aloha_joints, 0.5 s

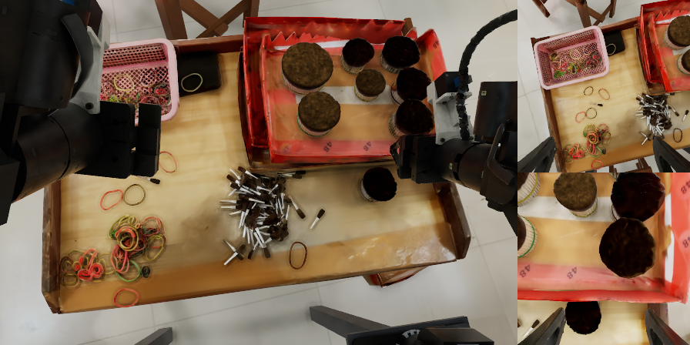R joints -7 74 50 -37 -2 -4, 312 -303 127, 48 -2 -88, -4 -100 0, 75. L joints -29 87 98 -71 -8 -14, 325 120 290, 50 -11 -86, -22 -98 0, 92. Camera 151 4 655, 27 -9 -96, -13 -99 6
[-0.503, 1.525, 1.707, -1.235, -0.146, -0.238, 0.99, -0.130, 1.299, 0.874, -0.645, -0.044, -0.077, 0.81]

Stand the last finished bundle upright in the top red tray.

[-0.503, 1.525, 1.707, -1.235, -0.146, -0.238, 1.00, -0.035, 1.129, 0.668, -0.603, -0.018, -0.034, 0.82]
